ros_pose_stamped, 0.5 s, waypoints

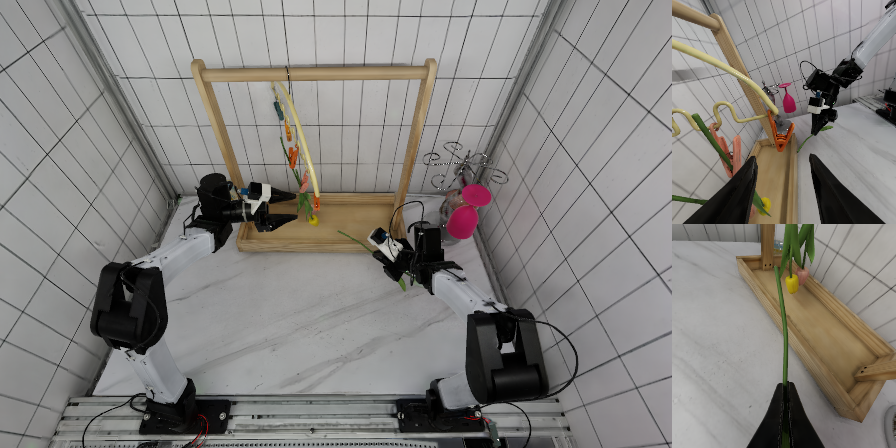R 374 -174 138, 57 61 -55, 80 -57 20, 3. L 411 54 300, 12 -99 -1, -94 -11 -32, 53. Camera -134 -53 879, 64 0 -76, -1 -100 0
right_pose: {position: {x: 0.3740, y: -0.1744, z: 0.1382}, orientation: {x: -0.761, y: -0.445, z: -0.453, w: 0.135}}
right_gripper: {position: 0.0032}
left_pose: {position: {x: 0.4107, y: 0.0545, z: 0.3003}, orientation: {x: 0.447, y: -0.553, z: 0.594, w: 0.376}}
left_gripper: {position: 0.0531}

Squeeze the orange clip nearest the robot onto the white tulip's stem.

right_pose: {position: {x: 0.4101, y: -0.1109, z: 0.1801}, orientation: {x: -0.625, y: -0.535, z: -0.522, w: 0.224}}
right_gripper: {position: 0.0000}
left_pose: {position: {x: 0.4110, y: 0.0546, z: 0.3003}, orientation: {x: 0.447, y: -0.552, z: 0.594, w: 0.376}}
left_gripper: {position: 0.0537}
